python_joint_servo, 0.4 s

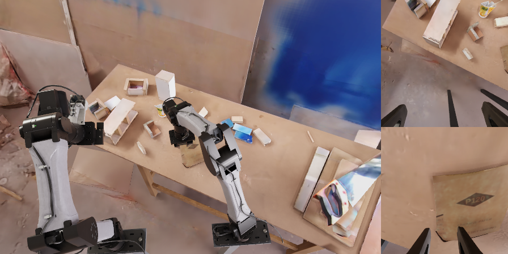R joints 29 123 100 -65 2 20, 369 -31 60, 2 -1 -100, 15 -99 1, 34. L joints 11 76 99 -85 6 11, 272 271 325, 48 0 -88, -1 -100 -1, 92. Camera -151 -45 959, 56 -2 -83, -6 -100 -1
right.servo_j([0.497, 2.154, 1.747, -1.134, 0.031, 0.348])
right.gripper.move(0.034)
left.servo_j([0.198, 1.319, 1.735, -1.477, 0.102, 0.186])
left.gripper.move(0.092)

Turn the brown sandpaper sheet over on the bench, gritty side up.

right.servo_j([0.509, 2.178, 1.777, -1.170, 0.012, 0.360])
